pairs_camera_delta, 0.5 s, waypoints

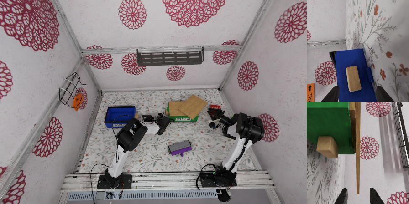R 423 65 953, -69 -54 48, -3 -64 -77, 30. L -68 129 980, -62 -37 69, 22 77 60, 52. Camera 888, -3 -63 -77

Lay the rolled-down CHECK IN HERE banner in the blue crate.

R: position x=+0 y=+0 z=+0 rotation rx=+0.0 ry=+0.0 rz=+0.0 | L: position x=+10 y=-52 z=-107 rotation rx=-3.6 ry=+1.9 rz=-0.4 grip=+5
